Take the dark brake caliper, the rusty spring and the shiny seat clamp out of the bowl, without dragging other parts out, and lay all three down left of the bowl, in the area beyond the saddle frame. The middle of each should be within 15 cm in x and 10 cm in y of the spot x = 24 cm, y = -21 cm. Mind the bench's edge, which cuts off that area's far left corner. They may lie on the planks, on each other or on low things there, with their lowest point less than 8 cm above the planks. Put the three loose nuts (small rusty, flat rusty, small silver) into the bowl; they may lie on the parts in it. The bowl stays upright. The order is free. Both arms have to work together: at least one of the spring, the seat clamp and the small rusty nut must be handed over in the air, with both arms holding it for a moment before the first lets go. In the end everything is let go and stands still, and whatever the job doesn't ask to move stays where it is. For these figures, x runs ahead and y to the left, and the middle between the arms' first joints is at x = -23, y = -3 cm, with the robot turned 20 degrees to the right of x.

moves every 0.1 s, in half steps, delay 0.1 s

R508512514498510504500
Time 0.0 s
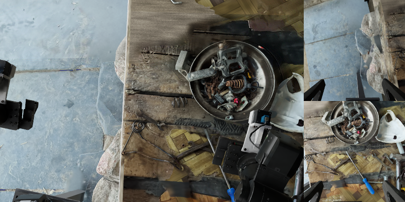C578 R554691265508588546598502480095 L417692291508589544598501480094

R514526527497522507500
R522542546496534512500
R527554557496544515500
R532558563495550518488
R533556565497554517488
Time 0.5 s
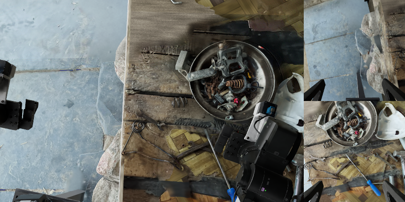C578 R556697271509590542594507465092 L417692291508589544598501480094

R533554565497554517485
R532554563499554516491
R532554563499556516487
R533550565499556516491
R533546565500556514488
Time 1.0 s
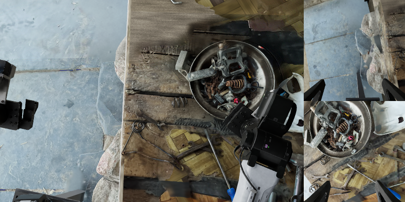C578 R562710283511594534577514437070 L417692291508589544598501480094

R533542565500556514492
R532544563499556513487
R531544561499556513491
R530550560498554514488
R528550558496554515492
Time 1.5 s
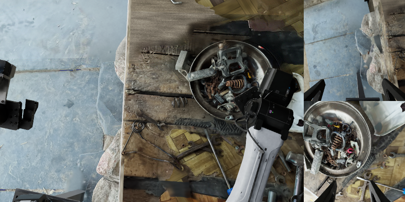C578 R569721295512596527551518416050 L417692291508589544598501480094

R528552558496554515493
R528554554494556516500
R526558545493556517500
R526560541490556517500
R522564536488556518500
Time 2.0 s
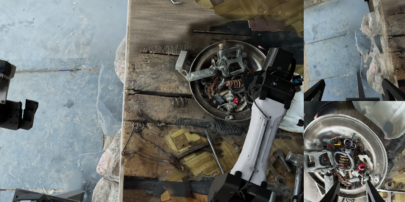C578 R574732309510597523520521404042 L417692291508589544598501480094

R520566535487554519500
R511550512487540516500
R507550500489534515500
R502548489488530514500
R506548498491528511500
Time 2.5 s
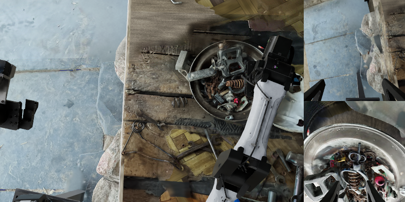C578 R578742317508598519494519402042 L417692291508589544598501480094

R504552499492520510500
R503548493491512509500
R501540492493508507500
R501538492493504505500
R500544490492504506500
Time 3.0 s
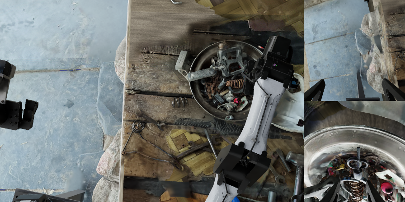C578 R578748319507598517485518403042 L417692291508589544598501480094

R500544490492504506500
R501542492493502505500
R500540490493502505500
R501534487493502505500
R502524489493502505500
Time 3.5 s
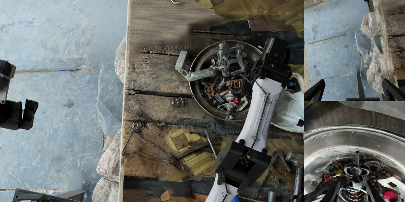C578 R578752319507598516484517403042 L417692291508589544598501480094

R502520489493502505500
R500518490492502503500
R500518490492502503500
R500516490494502502500
R500512490495502503500
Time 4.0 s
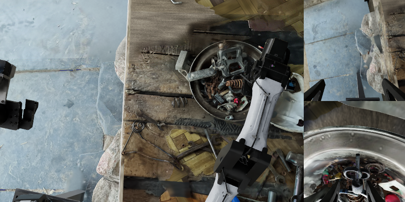C578 R579754319506598516484517403042 L417692291508589544598501480094

R500508490
R499506491
R497506492
R497504495
R496502498
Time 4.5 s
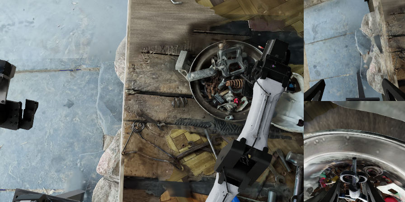C578 R579754318506599515483516403042 L417692291508589544598501480094

R496502498
hold
hold
hold
R500502500500500500460
R500502500500500500460
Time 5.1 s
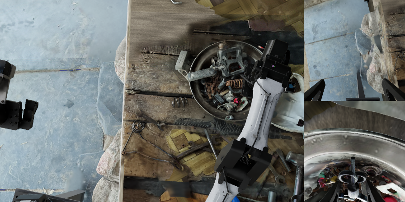C578 R579755318505599514483515403036 L417692291508589544598501480094

R498502501500500500471
R498502501500500500471
R498502501500500500471
hold
R499486498
R498470494
R497446492
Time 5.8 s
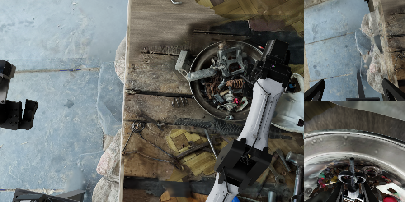C578 R579755317505599514483515403031 L417692291508589544598501480094

R496424491
R495416493
R496422491
R495450489
R496472491
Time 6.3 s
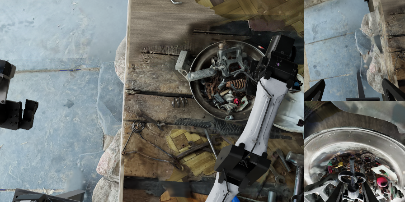C578 R578744317506599515483516403031 L417692291508589544598501480094

R497488492
R499488498
R502484503
R502484506
R503488505
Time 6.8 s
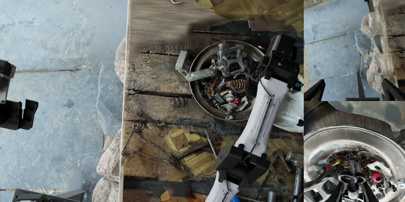C578 R578742315505599513482514403031 L417692291508589544598501480094

R501494502
R501496502
R501496502
R501496502
R501496502
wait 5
R477478506505494497490
R455456512511488495490
R433448520517484493490
R418432533524482493490
R417426541530482491490
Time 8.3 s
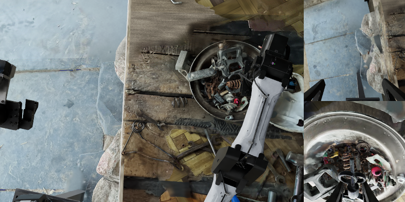C578 R571741315504599513487514402031 L417692291508589544598501480094

R441440538529486492490
R442456536524488496490
R439464538524488496490
R425464540524488496490
R434462534521488495490
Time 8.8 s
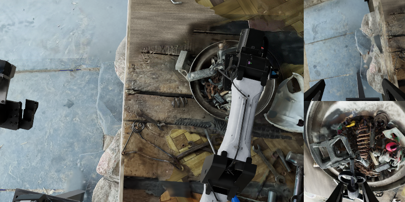C578 R558736321505597524498524403031 L417692291508589544598501480094

R430458536522488497490
R433460537522488497490
R426464537522488497490
R439466531519490496490
R432470533518490497490
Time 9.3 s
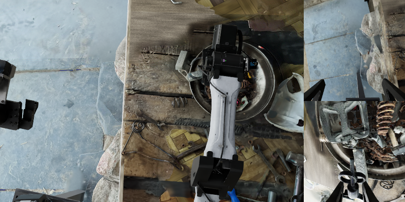C578 R542735327502595531508531405031 L417692291508589544598501480094

R434474534518490497490
R428478540518488497490
R441478538516490499490
R439490542513490498490
R438514543508490497490
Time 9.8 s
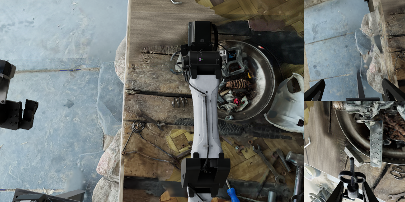C578 R528731332499593537516537408031 L417692291508589544598501480094

R429534542503488498490
R440536530500490497490
R441542524499488496490
R445542526499488496490
R441548534501488494490
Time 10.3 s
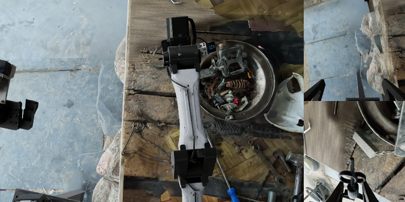C578 R515737338495592538524538411031 L417692291508589544598501480094

R452544526498490494490
R460560516495488493490
R469568512494486492490
R475574513494486492490
R477570516497486492490
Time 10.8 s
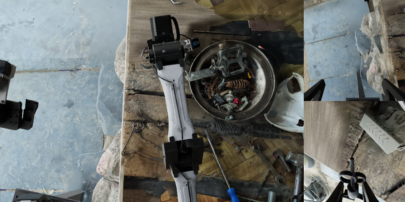C578 R505746342494593535531535412031 L417692291508589544598501480094

R480562514498488494490
R486546512502490496490
R493538515505490497490
R495538513505492497490
R493520515506492498490
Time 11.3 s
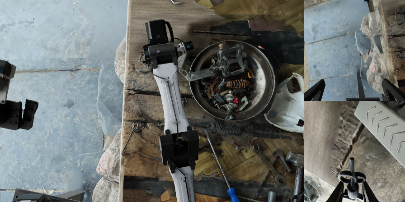C578 R503759341494595530536530412031 L417692291508589544598501480094

R493510517509492499490
R493512515506494498490
R494518512504494499490
R494518509503494498490
R496522508503494498490
